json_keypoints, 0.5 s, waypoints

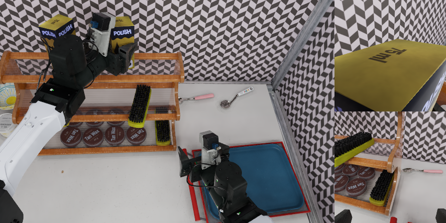R 362 -167 185, 93 25 -27, 27 -96 0, 92. L 579 33 374, 80 -60 -6, -60 -80 2, 70. Camera 9 -3 895, 55 -11 -83, -6 -99 9
{"right": {"points": [251.2, -197.5, 217.8, 347.6, -112.9, 184.8, 377.3, -220.9, 184.8]}, "left": {"points": [482.9, 104.2, 380.4, 552.2, -3.4, 374.6, 605.7, 68.5, 373.0]}}

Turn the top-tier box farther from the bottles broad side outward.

{"right": {"points": [251.1, -197.5, 217.6, 347.5, -112.9, 184.6, 377.2, -220.9, 184.6]}, "left": {"points": [483.4, 106.6, 393.5, 538.3, -8.2, 391.5, 598.3, 51.9, 390.6]}}
